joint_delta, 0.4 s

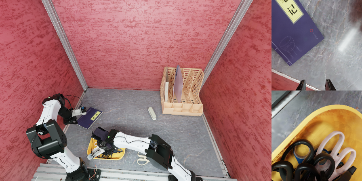R joints 72 131 108 -43 -8 -64, 140 216 55, 0 42 -91, 67 67 31, 7. L joints 30 99 84 -75 10 89, 285 435 129, 7 -15 -99, -86 -51 1, 29. Camera -86 -17 862, 69 5 -72, 7 -100 0

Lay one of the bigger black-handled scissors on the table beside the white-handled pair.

R498514645370499498493 L500500500500500500501
